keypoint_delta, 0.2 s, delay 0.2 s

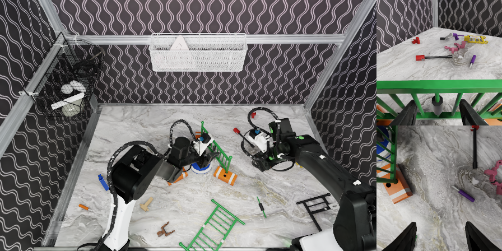R 276 764 450, -19 92 35, 84 -3 55, 63. L 100 809 528, 84 26 48, 50 0 -87, 56. Camera 891, -1 78 63, 100 1 0

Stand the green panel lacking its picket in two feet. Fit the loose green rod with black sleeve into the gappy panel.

R492522460547513435517527380 L473497482500515486499518496
